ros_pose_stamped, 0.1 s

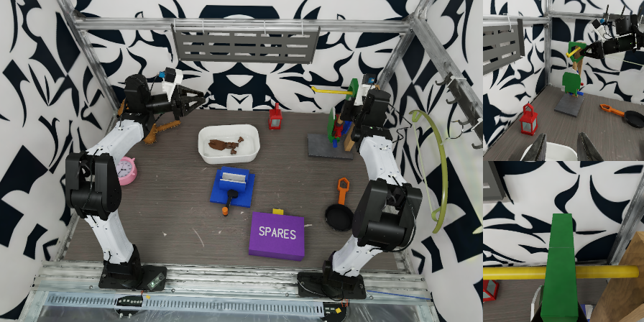R 517 -381 293, 94 -6 -35, -7 -100 -2, 16. L 467 114 338, 28 -96 -2, -96 -28 2, 28. Camera -169 -36 925, 56 2 -82, 4 -100 0
right_pose: {position: {x: 0.5175, y: -0.3808, z: 0.2934}, orientation: {x: 0.819, y: -0.035, z: 0.572, w: 0.013}}
right_gripper: {position: 0.0159}
left_pose: {position: {x: 0.4668, y: 0.1137, z: 0.3378}, orientation: {x: 0.574, y: -0.422, z: 0.556, w: 0.427}}
left_gripper: {position: 0.0278}

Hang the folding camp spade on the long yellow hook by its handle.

right_pose: {position: {x: 0.5190, y: -0.3905, z: 0.2898}, orientation: {x: 0.817, y: -0.025, z: 0.576, w: 0.008}}
right_gripper: {position: 0.0000}
left_pose: {position: {x: 0.4668, y: 0.1137, z: 0.3378}, orientation: {x: 0.575, y: -0.422, z: 0.555, w: 0.428}}
left_gripper: {position: 0.0280}
